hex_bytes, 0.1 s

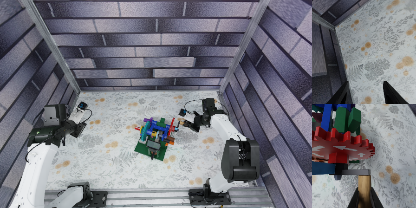R 173 758 467, -57 76 30, 33 -12 94, 17. L -377 631 394, -8 74 67, 86 40 -34, 56. Camera 903, 0 78 63, 100 0 0

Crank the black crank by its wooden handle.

7FE80980382380581DFFF8008008008008008006A5
